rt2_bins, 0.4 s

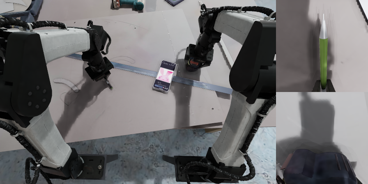R 435 -246 28, 0 0 -100, -28 -96 0, 62. L 361 171 19, 0 0 -100, 63 -78 0, 8. Camera 56 0 564, 40 2 -92, 2 -100 -2

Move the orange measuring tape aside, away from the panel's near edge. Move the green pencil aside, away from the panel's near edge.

0 128 129 128 128 128 128 200 128 128 128 128 128 128 255
